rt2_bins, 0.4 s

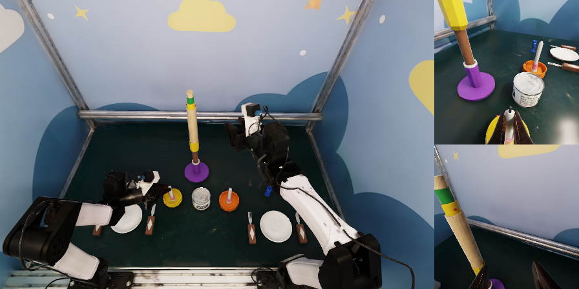R 400 -125 359, 84 53 -10, 52 -85 -9, 49. L 296 114 114, 38 -89 -25, -92 -40 1, 12. Camera -125 -53 885, 64 -2 -77, -1 -100 2

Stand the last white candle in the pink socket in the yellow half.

0 128 128 128 128 128 128 127 128 128 128 128 128 128 238
